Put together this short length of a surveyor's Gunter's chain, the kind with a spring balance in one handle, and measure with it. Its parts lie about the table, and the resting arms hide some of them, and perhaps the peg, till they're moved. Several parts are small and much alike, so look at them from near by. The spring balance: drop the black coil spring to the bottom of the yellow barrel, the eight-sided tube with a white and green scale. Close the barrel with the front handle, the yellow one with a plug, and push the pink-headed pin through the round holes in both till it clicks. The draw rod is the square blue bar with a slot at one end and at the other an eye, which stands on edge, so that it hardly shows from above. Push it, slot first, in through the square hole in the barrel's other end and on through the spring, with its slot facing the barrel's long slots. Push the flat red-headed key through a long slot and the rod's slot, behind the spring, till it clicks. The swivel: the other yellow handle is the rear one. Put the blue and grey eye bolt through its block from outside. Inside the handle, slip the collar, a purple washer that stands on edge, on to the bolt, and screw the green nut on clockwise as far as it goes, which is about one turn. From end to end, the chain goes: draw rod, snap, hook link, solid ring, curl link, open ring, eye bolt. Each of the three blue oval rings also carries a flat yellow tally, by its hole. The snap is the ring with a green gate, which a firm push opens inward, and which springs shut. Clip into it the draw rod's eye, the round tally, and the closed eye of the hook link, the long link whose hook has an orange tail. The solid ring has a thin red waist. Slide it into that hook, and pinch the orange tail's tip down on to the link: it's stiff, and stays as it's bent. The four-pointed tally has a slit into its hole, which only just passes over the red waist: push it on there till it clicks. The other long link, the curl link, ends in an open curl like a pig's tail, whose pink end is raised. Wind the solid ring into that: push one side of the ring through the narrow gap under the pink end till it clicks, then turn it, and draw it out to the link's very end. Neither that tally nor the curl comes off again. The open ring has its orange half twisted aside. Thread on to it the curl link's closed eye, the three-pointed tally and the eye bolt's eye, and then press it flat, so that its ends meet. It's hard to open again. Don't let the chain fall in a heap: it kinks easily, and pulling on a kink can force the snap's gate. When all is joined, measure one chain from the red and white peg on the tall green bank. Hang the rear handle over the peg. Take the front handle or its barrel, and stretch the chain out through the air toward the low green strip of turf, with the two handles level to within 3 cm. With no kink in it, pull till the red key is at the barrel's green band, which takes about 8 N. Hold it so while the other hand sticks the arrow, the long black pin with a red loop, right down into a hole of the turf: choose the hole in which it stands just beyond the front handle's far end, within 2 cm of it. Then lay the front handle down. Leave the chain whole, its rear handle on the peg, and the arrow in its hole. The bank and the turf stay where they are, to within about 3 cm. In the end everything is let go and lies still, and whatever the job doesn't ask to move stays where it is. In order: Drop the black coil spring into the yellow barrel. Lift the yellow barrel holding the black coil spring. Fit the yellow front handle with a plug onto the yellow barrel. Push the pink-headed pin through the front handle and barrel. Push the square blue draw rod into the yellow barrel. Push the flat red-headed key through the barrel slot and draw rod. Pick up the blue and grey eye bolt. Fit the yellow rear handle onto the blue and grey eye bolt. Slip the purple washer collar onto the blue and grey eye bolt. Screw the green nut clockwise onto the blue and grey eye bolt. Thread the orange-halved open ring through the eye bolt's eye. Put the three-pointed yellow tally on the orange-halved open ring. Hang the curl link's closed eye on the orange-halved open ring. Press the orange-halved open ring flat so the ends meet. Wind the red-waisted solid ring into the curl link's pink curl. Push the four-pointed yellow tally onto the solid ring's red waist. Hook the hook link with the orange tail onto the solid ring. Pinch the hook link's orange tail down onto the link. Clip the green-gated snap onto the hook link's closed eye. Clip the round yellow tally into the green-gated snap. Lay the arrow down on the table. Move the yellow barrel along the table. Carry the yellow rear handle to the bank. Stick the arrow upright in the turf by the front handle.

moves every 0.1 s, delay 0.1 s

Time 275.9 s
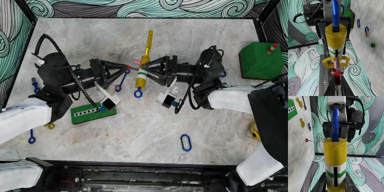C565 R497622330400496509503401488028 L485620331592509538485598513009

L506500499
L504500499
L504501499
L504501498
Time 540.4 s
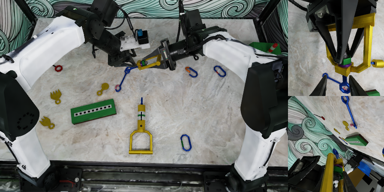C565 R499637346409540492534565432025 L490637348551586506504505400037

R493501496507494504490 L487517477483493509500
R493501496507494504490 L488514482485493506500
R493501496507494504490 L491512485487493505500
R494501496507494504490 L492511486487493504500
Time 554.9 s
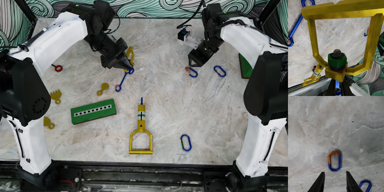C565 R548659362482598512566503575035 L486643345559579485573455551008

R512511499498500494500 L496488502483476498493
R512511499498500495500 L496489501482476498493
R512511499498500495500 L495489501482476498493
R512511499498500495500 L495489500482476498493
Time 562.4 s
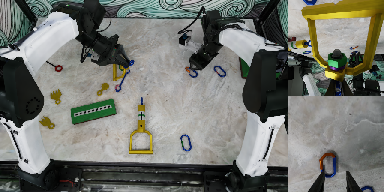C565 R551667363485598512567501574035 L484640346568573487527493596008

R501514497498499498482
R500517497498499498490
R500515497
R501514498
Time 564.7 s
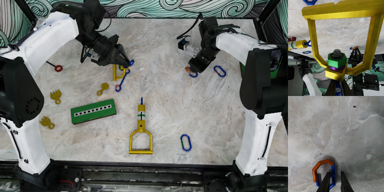C565 R552674363486598511567501574017 L484640346568573487527493596008

R498501498
R498501498
R498501499
R498500499
hold
hold
hold
R498500499
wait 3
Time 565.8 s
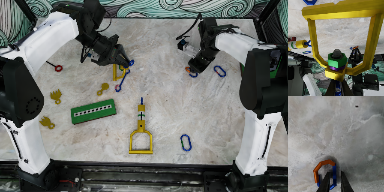C565 R552674363486598511567501574017 L484640346568573487527493596008

hold
R500500500500500500484
R500500500500500500484
hold
hold
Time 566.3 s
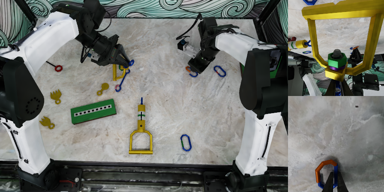C565 R552674363487598511567501574006 L484640346568573487527493596008

hold
R500490500
R500481500
R488468499507497498496
R476456498515495497496
R464448497522493497496
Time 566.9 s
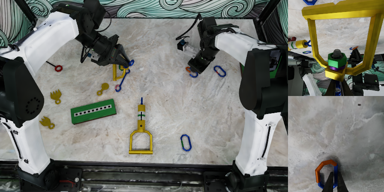C565 R548671360489599512563497577006 L484640346568573487527493596008

R458443498528492498496
R458443503532494500496
R461448504533496501496
R461448503533497504496
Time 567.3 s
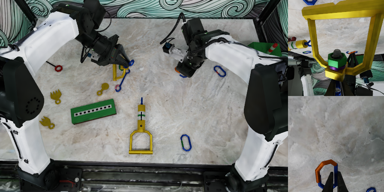C565 R535661355490595530554480582006 L484640346568573487527493596008

R460445503534498506496
R459441502534498509496
R458437500535499511496
R459435497534500514496
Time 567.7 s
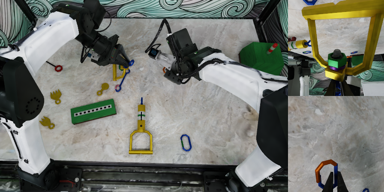C565 R521653350485584552548461579006 L484640346568573487527493596008

R460434495534500516496
R462432492533501518496
R463431490532501521496
R465429487531502524496
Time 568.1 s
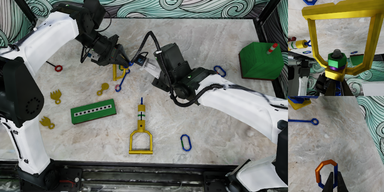C565 R508642343474568569547446570006 L484640346568573487527493596008

R467428485530502526496
R477440498524503522496
R486452510518504519496
R495462519513505515496
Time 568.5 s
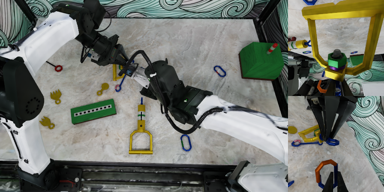C565 R498633338463549579552440561006 L484640346568573487527493596008

R498472519510505512496
R499479518507505510496
R498482518506504509496
R498481518507504509496
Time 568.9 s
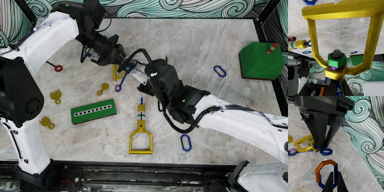C565 R497633340463546581555440559006 L484640346568573487527493596008

R498477516507503509496
R498473514507503509496
R498472512507503509496
R498472511507502509496
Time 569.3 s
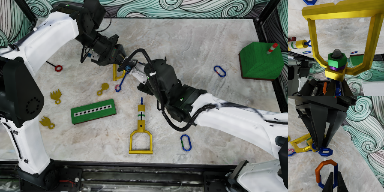C565 R497634342464545581555440558006 L484640346568573487527493596008

R498472511507502509496
R498472511507502509496
R499473510506502508496
R499474510506502508496
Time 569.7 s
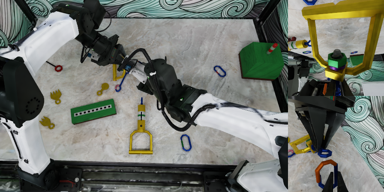C565 R497633342463544582556440558006 L484640346568573487527493596008

R499474510506502508496
R499474510506502508496
R499474510506502508496
R499474510506502508496
R498476508505502507496
R497479506505501506496
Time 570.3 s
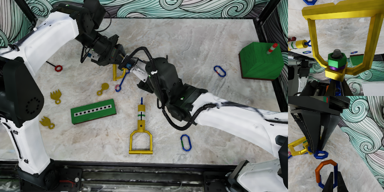C565 R498631344463541583558441555006 L484640346568573487527493596008

R498485503503501505496
R500490501502501503496
R500492500
R500493500
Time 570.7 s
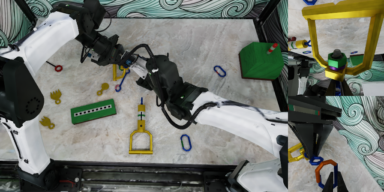C565 R497629345462539584560441554006 L484640346568573487527493596008

R500493500
R500493500
R500493500
R500493500
R501493500
R501494500
R500494500
R500494500
R500494500
R500494500
R501494500
R501495500
R501495500
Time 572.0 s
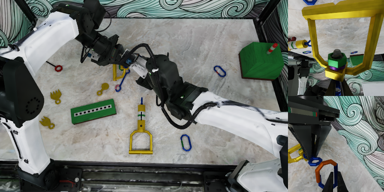C565 R497628345463538585561441553006 L484640346568573487526493596008

R500496500
R500496500
R500496499
R500496499
R501496500
R501496500
R501496500
R500496499
R500496499
R500496499 L503497498500501499493
R500496499 L506494496
R501496500 L506494496
R501496500 L506492497
R500496500 L507489496500501498493
R500496499 L508488495
R500496499 L507488496
R500497499 L507487496
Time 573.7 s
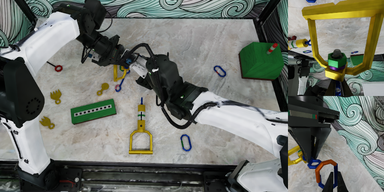C565 R497628345463538585561441553006 L485640345568572486527494596008

R500497499 L507487496
R500497499 L507486496
R501497500 L507486496
R501497500 L507486496
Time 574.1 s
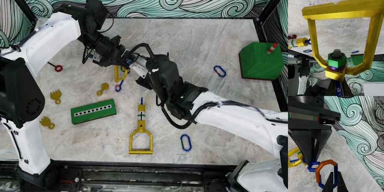C565 R497628345463538585561441553006 L486639344568572485527495596008

R501497499 L505487497
R500497499 L505488497
R500497499 L504489498
R500498499 L504489498
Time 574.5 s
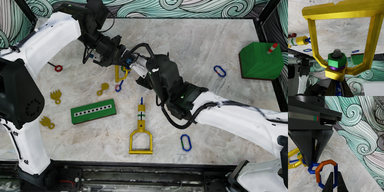C565 R497628345463538585561441553006 L487638344568572485527494596008

R501498500 L504490498
R501498500 L504490498
R501498500 L504490498
R500498499 L504490498
R500498499 L504490498
R500498499 L503491499
L502493500
L501496501
L501497501
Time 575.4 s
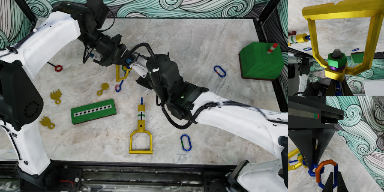C565 R497627345463538585561441553006 L487636343568572486527493596008

L501497501
L500497501
L500498501
L500498501
L500498501
L500498501
L500498501
L500498501
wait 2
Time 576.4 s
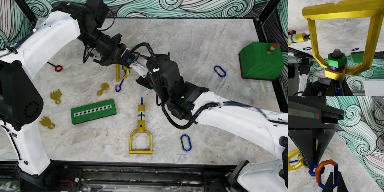C565 R497627345463537585561441553006 L487636344569571486527493596008

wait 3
L501500500
L502499501501500500493
L503500501
L503500500
L504501500
L505503499
L506504498
L507505498
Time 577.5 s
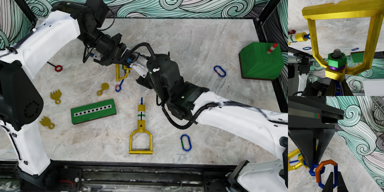C565 R497627345463537585562441552006 L488636344569571487527492596008

L507506497
L506507496
L506509495
L505510495
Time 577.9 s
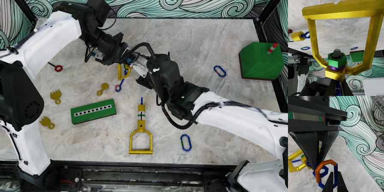C565 R497627345463537585562441552006 L489635344569571488526491596008

L504509494
L503509494
L502508494
L502508494
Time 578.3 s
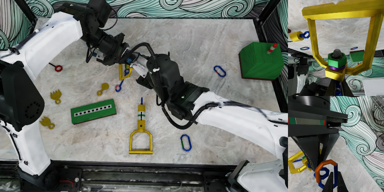C565 R497627345463537585562441552006 L490636344570571488526491596008

L502508494
L502508494
L502508494
L502508494
L501507495
L501505496
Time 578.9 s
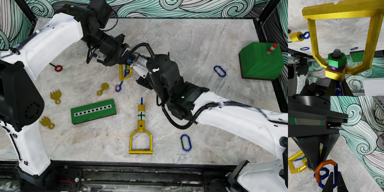C565 R498627345463538585561441553006 L490637344570571488526491596008

R499498501 L501504497
R499498501 L501504497
R499498501 L501504497
R499498501 L501504497
R499498501 L501504497
R499498501 L501504497
R499498501 L501504497
R499498501 L500504497
R499498501 L500503497
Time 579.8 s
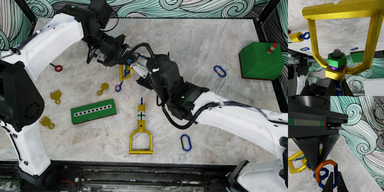C565 R497627345463537585562441552006 L491637343569571487527492596008

L500502498
R500503499 L496501503
R501505499 L494500505
R501505499 L495500505
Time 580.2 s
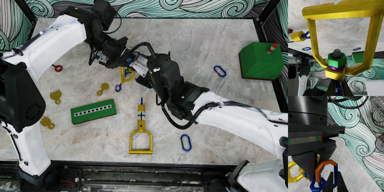C565 R497626345462535585562441552006 L492638342568571485528492596008

R502505499 L498500503501499501538
R502505499 L500500502501500501538
R502505499 L499500502501500501526
R502505499 L499500503
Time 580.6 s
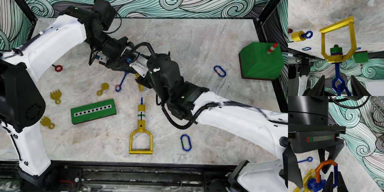C565 R497626345462536585562442553006 L492637341568571485529492595044

R502504500 L490494505
R502503500 L481488507500498500500
R502503500 L468483508502498501500
R501503499 L458481508504498503500
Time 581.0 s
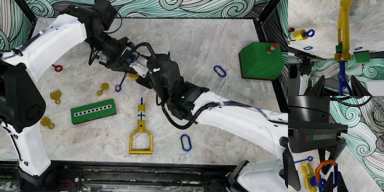C565 R497626345462536585562442553006 L489635341568572485529492595044

R502503500 L457483507505498503500
R502503500 L455494502507499506500
R502503500 L454507498508500509500
R502503500 L453517495508500512500
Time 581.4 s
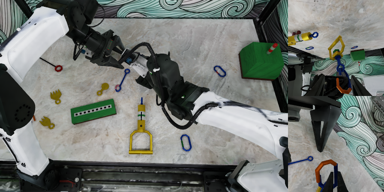C565 R497626345462536585562442553006 L479630341567573490528487595044

R502503500 L450523496508500514500
R502503500 L449525497510500515500
R501503500 L450524499510500514500
R502503500 L449523498510501514500
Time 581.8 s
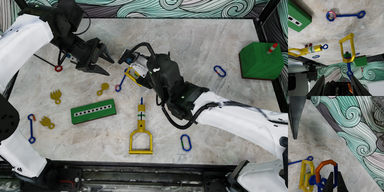C565 R497626345462537585562442553006 L465636337559581495529484594044

R502503500 L449522498510502515500
R502503500 L451522497509502515500
R501503500 L450522495508502516500
R502503500 L449522493508503516500
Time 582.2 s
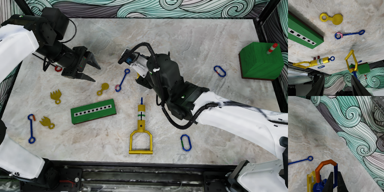C565 R497626345462537585562442553006 L454639334551586501532480593044

R502502500 L450522492507503516500
R502503500 L450522490506503516500
R501503500 L450522489505503516500
R502502500 L451522489504503516500
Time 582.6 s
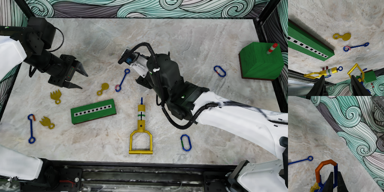C565 R497626345462537585562442553006 L442644330542591505536479591044

R502502500 L451522487503504516500
R502502500 L451522485502505517500
R502502500 L452521484501505516500
R502502500 L451521482500505517500
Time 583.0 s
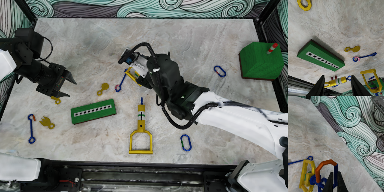C565 R497626345462537585561442553006 L429650324531595506542481589044

R502502500 L451521481500505517500
R501502500 L453521480499505516500
L453521478498505516500
L454520478497506516500
